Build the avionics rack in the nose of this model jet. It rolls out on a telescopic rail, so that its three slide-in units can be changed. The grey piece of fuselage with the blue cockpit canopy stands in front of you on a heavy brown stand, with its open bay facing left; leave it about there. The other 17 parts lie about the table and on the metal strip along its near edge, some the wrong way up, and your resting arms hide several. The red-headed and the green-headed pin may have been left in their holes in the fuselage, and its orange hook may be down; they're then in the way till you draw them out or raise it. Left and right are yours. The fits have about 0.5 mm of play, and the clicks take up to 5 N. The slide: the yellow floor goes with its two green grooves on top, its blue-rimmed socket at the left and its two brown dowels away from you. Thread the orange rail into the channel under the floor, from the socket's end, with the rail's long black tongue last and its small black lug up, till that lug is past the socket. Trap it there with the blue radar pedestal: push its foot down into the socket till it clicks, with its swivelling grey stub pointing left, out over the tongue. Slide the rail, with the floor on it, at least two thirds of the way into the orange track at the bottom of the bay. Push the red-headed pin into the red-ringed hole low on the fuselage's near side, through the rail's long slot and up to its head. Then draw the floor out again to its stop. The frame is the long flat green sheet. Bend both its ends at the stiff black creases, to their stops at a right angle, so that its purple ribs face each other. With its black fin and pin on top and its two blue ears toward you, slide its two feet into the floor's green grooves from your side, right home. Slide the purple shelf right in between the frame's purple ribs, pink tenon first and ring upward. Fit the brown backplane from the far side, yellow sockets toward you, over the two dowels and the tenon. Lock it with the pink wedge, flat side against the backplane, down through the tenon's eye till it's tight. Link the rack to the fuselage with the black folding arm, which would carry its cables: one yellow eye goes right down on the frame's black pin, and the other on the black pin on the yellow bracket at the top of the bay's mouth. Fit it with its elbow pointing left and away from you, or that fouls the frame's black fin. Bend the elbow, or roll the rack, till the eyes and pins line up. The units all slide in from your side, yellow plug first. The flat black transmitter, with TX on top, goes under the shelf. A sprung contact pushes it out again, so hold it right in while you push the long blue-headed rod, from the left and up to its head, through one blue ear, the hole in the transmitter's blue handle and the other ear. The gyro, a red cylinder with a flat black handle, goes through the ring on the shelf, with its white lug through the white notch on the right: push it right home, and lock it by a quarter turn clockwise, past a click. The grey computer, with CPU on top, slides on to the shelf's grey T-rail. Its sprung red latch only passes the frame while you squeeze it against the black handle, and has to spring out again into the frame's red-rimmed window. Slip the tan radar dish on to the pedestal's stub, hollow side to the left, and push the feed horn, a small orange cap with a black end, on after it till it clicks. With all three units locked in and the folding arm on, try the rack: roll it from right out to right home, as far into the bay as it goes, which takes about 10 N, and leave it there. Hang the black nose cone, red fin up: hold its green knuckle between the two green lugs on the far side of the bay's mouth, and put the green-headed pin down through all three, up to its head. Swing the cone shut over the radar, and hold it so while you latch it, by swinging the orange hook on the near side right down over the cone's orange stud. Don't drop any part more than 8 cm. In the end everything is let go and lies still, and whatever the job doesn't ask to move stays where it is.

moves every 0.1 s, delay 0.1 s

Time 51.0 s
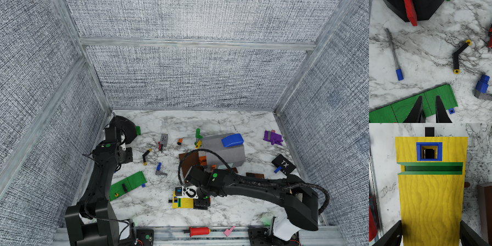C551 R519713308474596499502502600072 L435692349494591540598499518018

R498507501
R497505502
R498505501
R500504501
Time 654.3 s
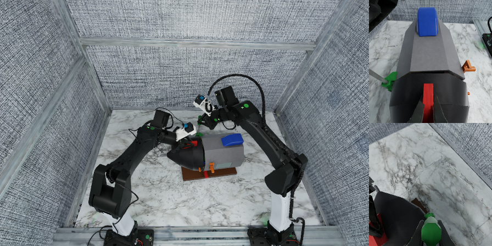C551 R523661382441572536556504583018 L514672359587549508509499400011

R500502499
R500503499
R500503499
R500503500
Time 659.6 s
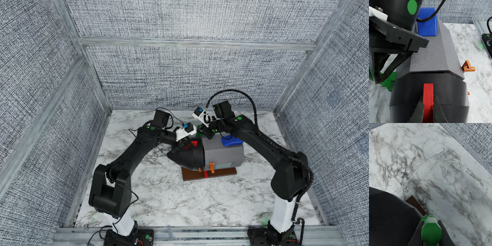C551 R523679381440571537555503583018 L514672358587549507509499400011

R501503500499501499490
R502505499
R502507498497501498490
R503509498496501498490
R503511497496501497490
R503513497495501497490
R504515496495501497490
R504518496494501496490
R505520495493502496490
R505522494493502495490
R506524494492502495490
R506527493491502495490
R506526493491502495490
R506526493491502495490
R506526493491502495490
R506526493492502495490
R506526493491502495490
R506526493491502495490
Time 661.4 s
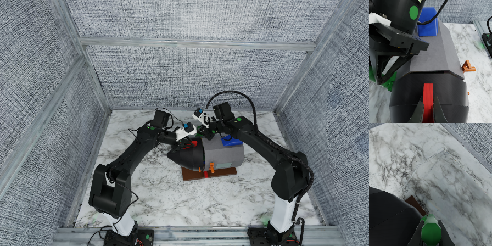C551 R523679381440571537555503583018 L514672359587549507509499400011

R506526493491502494490
R506526493491502494490
R503513497496501497490
R500499500500500500490
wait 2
R500500500500500500516
R500500500500500500516
R500499500500500500513
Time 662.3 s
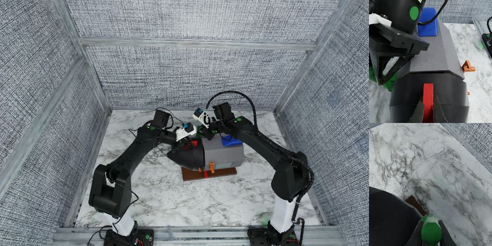C551 R523679382440571537555503583026 L514672359587549507509499400011

R499500498
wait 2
R505494495
R510488491
R514482487
R517476483
R514477485
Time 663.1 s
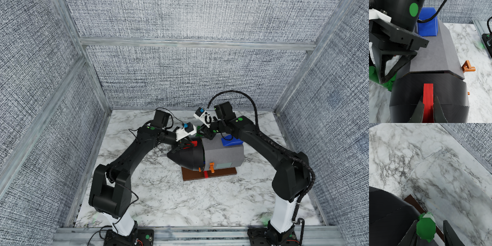C551 R526679380442572537557504582033 L514672359587549507509499400011

R509479490
R503480494504498502500
R501481496504498503500
R501481496504498503500
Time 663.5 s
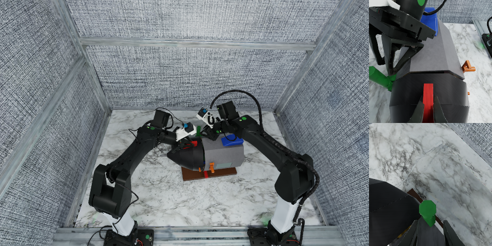C551 R528678379443574535557505582033 L514672359587549507509499400011

R500481497504498503500
R500482498504498503500
R499484501505498503500
R498486504505499503500
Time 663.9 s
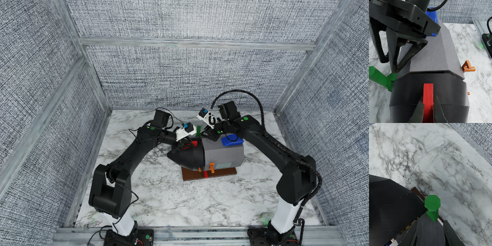C551 R528676377442574534556506583033 L514672359587549507509499400011

R498490505504500502500
R498494506503500501500
R498495506503500501500
R498496505
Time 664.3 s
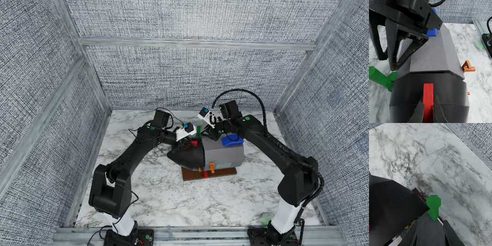C551 R528674377441573535555505583033 L514672359587549507509499400011

R498496505
R499497504
R499498502
R500499502
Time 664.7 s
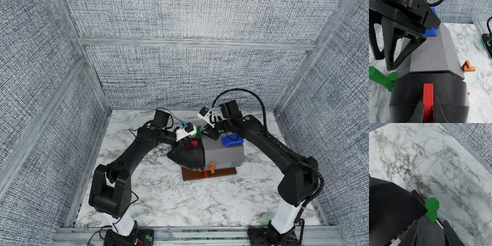C551 R528674377440571536555504584033 L514672359587549507509499400011

R499499502
hold
hold
R500502500
R500503500
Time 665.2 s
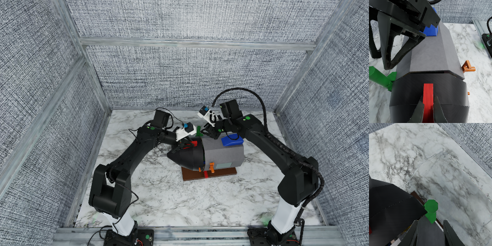C551 R528673378440571537555503584033 L514672359587549507509499400011

R500504500
R500503500
R500503500
R500503500 L501500500500498500490
R500503500 L503500500500496500490
R500503500 L505500500500495500490
R501503500 L506499500500495500490
R501503500 L507498499500496500490
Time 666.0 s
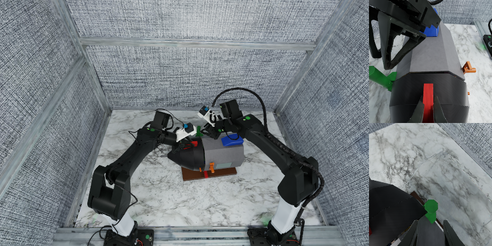C551 R528673378440571537555503584033 L514672358587549510512499401011

R500503500 L508497499501498499490
R500503500 L507498499
R500503500 L506498500
L506498500
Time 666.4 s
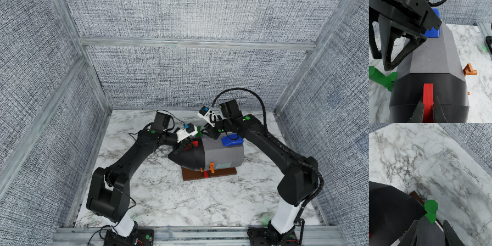C551 R528673378440571537555503584033 L515672358587549512514499401011

L506498499
L506498500
L506498500
L506497500
L506498499
L506498500
L506498499
R508487480502507500500 L506498500
R516473460504513500500 L506498499
R524457443506519500500 L506498500
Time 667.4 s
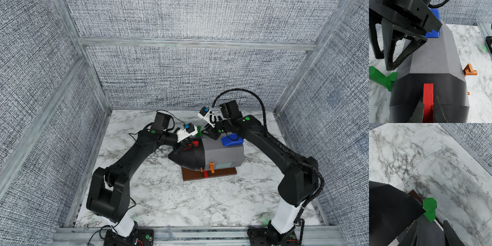C551 R530675376442572538557503582033 L515672358586549512514499401011

R522438437510521502500 L506498500
R524440437509523502500 L506498499
R530453440506525501500 L506498500
R533473440505529496500 L506498500
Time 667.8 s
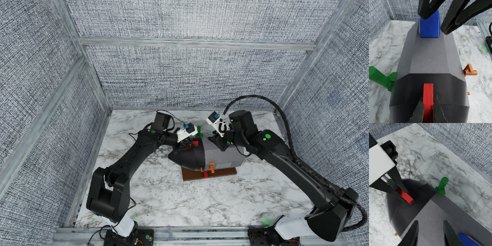C551 R535653353449565556571495570033 L515672358586549512514499401011

R534484438506532492500 L506498500
R527514445510534483500 L506498500
R525537457514536476500 L506498499
R520562478516535470496 L506498500
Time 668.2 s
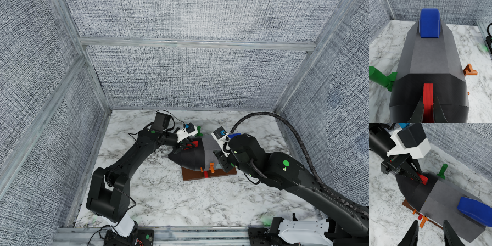C551 R536650333464564568581484557033 L515672358586549512514499401011

R516569493518533468500 L506498500
R511567501521529469500 L506498499
R507561501522525472500 L506498500
R506545499521519478500 L506498500
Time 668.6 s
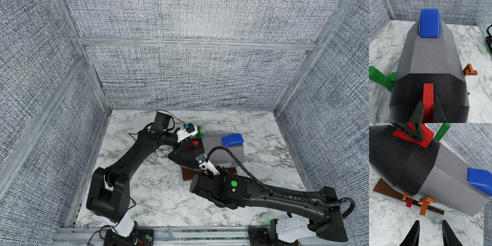C551 R535677328506561579580449533030 L515672358586549512514499401011

R507530498519514482500 L506498500
R509505501515509491500 L506497500
R508488502512505497500 L506498500
R508480502510502499500 L506498499
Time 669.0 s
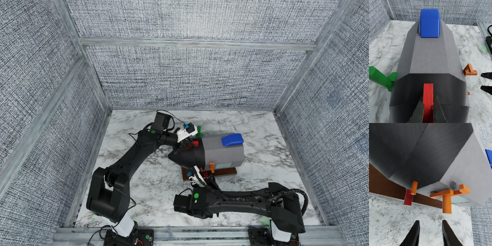C551 R535692327527549583573433516030 L515672358586549512514499401011

R507482502508501498500 L506498500
R506484501507500496500 L506498500
R506485501506499496500 L506498500
R505488501505499496500 L505498500
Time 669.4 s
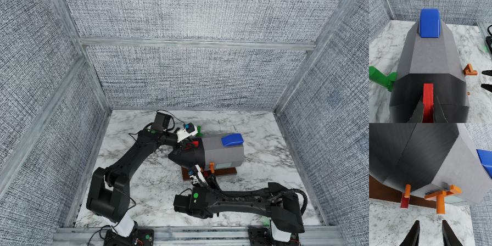C551 R535690327528546584574434511030 L515672358586549512514499401011

R504492500503499497500 L506498500
R503495500 L506498499
R502497500 L506498499
L505498500
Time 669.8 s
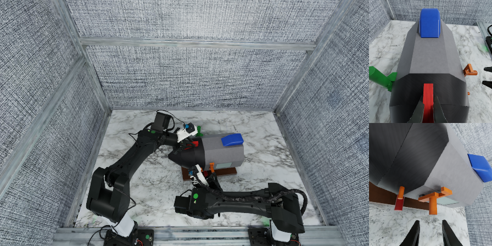C551 R536688328529542586572431510030 L515672358586549512514499401011

L506498500
L506498500
L506498500
L506498500
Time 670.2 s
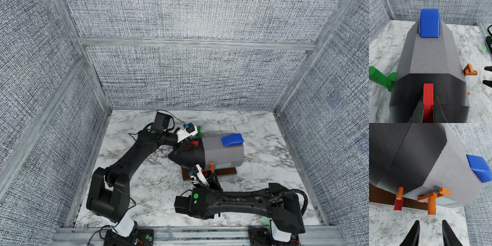C551 R536688328529542586572431509030 L515672358586549512514499401011

L505498500
R500502499 L505498500
R500502499 L506498500
R503506507 L506498499
R505509514 L506498499
R507512520 L505498500
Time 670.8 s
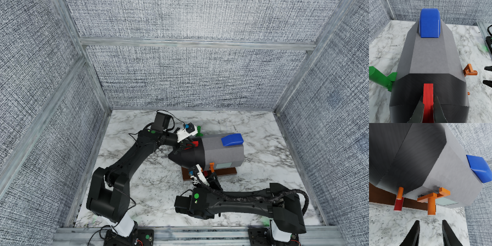C551 R536688328528542586572431510030 L515672358586549512514499401011

R507511525 L505498500
R503508519 L506498499
R498504512 L506498499
R496501506502499501483 L505498500
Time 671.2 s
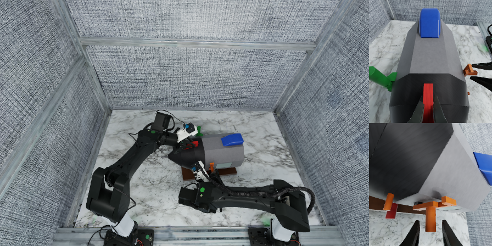C551 R539691333529543585571431511030 L515672358587549512514499401011

R498500504502500501483 L505498500
R499500503502500500491 L506498500
R499502503 L505498500
R499502503 L506498499
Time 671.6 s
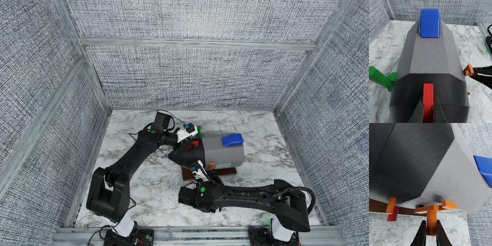C551 R538691334528542586572431511013 L515672358587549512514499401011

R500502502 L506498499
R496502501 L505498500
R493503500 L505498500
R490504500 L505498500
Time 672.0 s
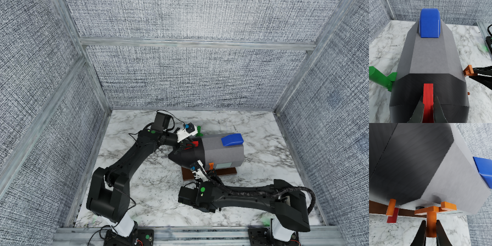C551 R538691334528541587572431510013 L515672358587549512514499401011

R487505499 L506498499
R485507499 L506498500
R486510498 L505498500
R487513498 L505498500
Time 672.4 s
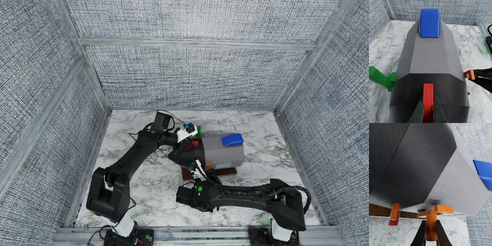C551 R537690335529540587571430509013 L515672358587549512514499401011

R487515497498501502500 L506498499
R487519497497501503500 L506498500
R488521496497501504500 L505498500
R490522495495501503500 L505498500
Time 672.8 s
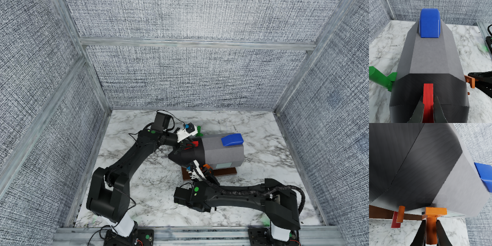C551 R535692335529538588570429508013 L515672358587549512514499401011

R493521494494501503500 L506498500
R495521493494501502500 L505498500
R496521492493501501500 L505498500
R497523492493501500500 L506498500
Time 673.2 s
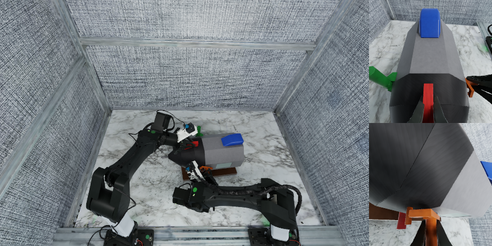C551 R534694336529539587571430508013 L515672358587549512514499401011

R498525491492501500500 L505498500
R498523491492501500500 L505498500
R499520491493501500500 L505498500
R499518492493501500500 L506498499
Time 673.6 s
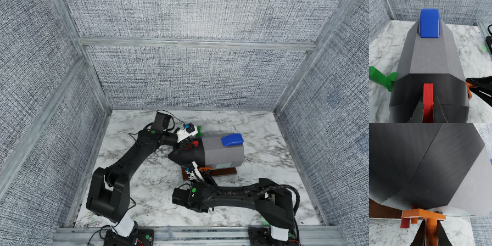C551 R533696335529540587571430508013 L515672358587549512514499401011

R499517492494500500500 L505498500
R499516492494500499500 L505498500
R499516492494500499500 L506498500
R499513493495500499500 L506498499
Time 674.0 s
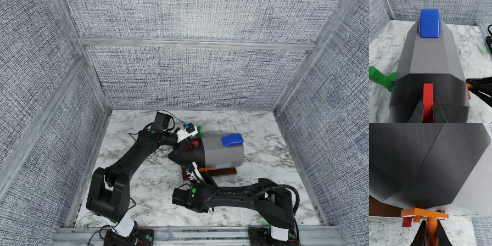C551 R533697335529542586571431509013 L515672358587549512514499401011

R500510494496500499500 L505498500
R500510494496500499500 L505498500
R500510494496500499500 L506498500
R500506497498500499500 L506498500
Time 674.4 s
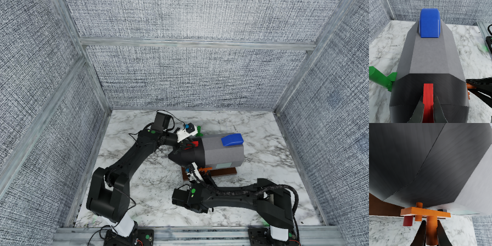C551 R533698335529541586572431509013 L515672358587549512514499401011

R501502500499500500500 L505498500
R500502500499500500513 L505498500
R500502499499500500513 L506498500
R500500500500500499507 L506498500
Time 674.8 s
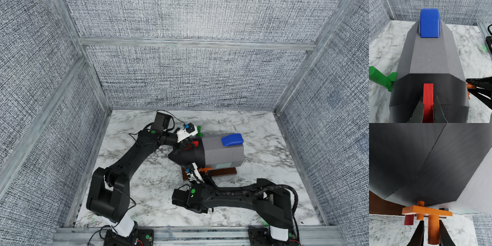C551 R533699334529543585572431510022 L515672358587549512514499401011

R501496502 L505498500
R501495502 L505497500
R501495502 L505498500
R499491496 L506498500
R497489490 L505498500
R495487487 L505497500
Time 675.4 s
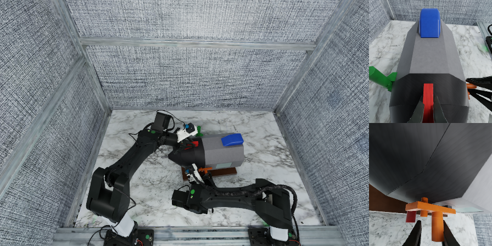C551 R533699333530544585571431511025 L515672358587549512514499401011

R495488491 L505498500
R496488492 L505498500
R497490493 L505497500
R496490493 L505498500
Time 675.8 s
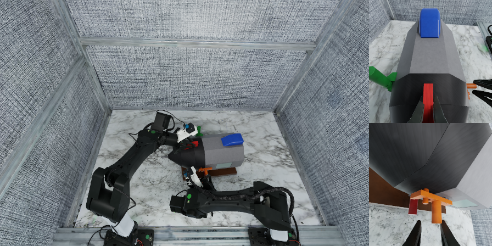C551 R532697330530543585571430510026 L515672358587549512514499401011

R497490493 L505498500
R497490493 L506498500
R498490493 L505498500
R499491495 L505498500
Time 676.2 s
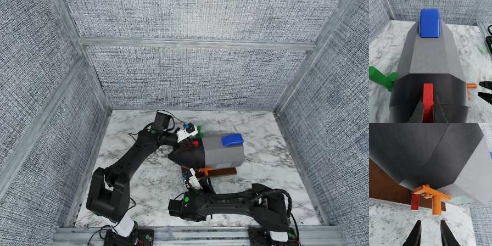C551 R531696327529543586571431510026 L515672358587549512514499401011

R500492497 L506498500
R501493499 L506498500
R500494501 L505498500
R499494501 L505498500
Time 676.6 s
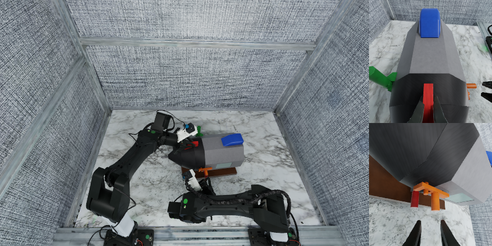C551 R531696326530543585571431510026 L515672358587549512514499401011

R499494501 L505498500
R499495501 L506497500
R500497501 L506498500
R500498501 L505498500
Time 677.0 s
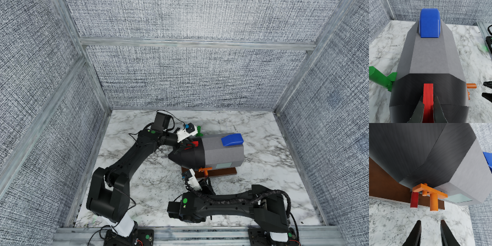C551 R530695326530543585571431509026 L515672358587549512514499401011

L505497500
L505498500
L506497500
L506498500
L503499500501500500490
L500500501500500500490
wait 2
L501500500500500500517
L501500501500500500517
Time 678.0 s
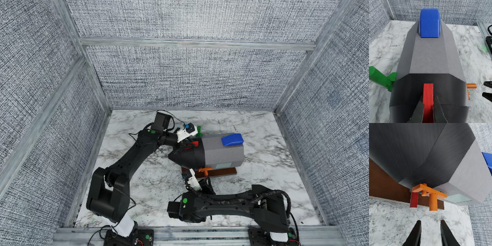C551 R530694326530542585571430510026 L515672358587549512514499401012

L501500500500500500515
L498504498497499501500
L497505497496499502500
L497506497495499502500
